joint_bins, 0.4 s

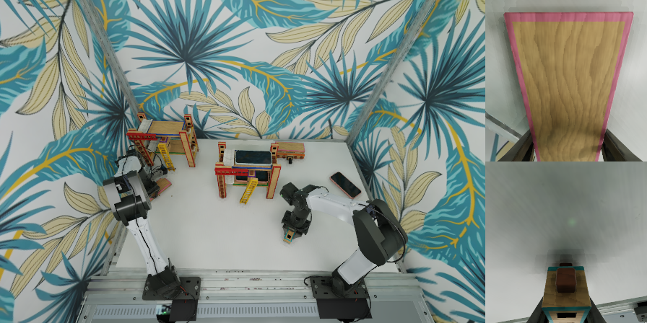R joints 31 95 55 -57 -12 60, 188 -149 34, -22 12 -97, -49 -87 0, 31. L joints 24 129 101 -60 1 65, 397 486 17, 1 0 -100, -65 -76 -1, 63. Camera -114 65 896, 62 -2 -78, -1 -100 2

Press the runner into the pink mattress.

127 119 140 103 121 115 0 129 126 139 106 129 127 61
